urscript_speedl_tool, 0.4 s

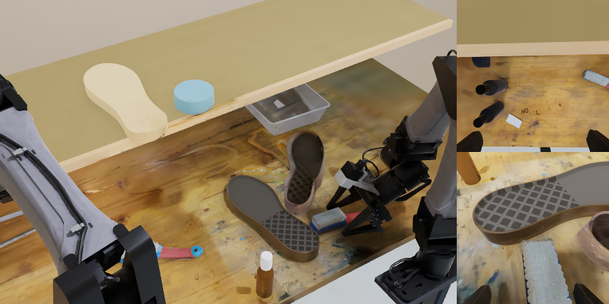R 232 822 772, -81 54 -23, -24 5 97, 74. L -325 543 545, -24 90 37, 86 1 52, 92. Camera 854, 0 64 77, 100 0 0

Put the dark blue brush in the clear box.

speedl(in_tool([-0.027, -0.007, 0.026, 0.03, 0.00, 0.02]), a=5) # right
rq_move(49) # right
speedl(in_tool([0.000, 0.000, 0.000, 0.00, 0.00, 0.00]), a=5) # left
rq_move(0) # left
